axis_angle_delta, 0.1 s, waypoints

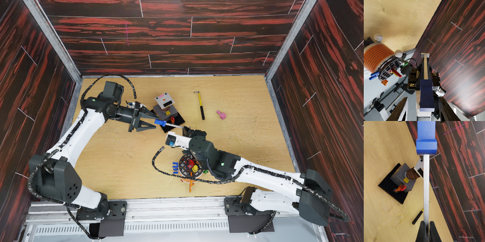R 264 -43 225, 86 37 -34, 48 -37 80, 5. L 278 73 267, -7 -92 -37, 50 -36 79, 41. Camera -108 -8 936, 50 -3 -86, -3 -100 1

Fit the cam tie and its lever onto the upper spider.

right rotation: 0.18 0.26 0.95 0.9; gripper: 0.0
left position: 0.1 -0.6 0.3; rotation: 0.40 -0.91 0.04 2.4; gripper: 4.2
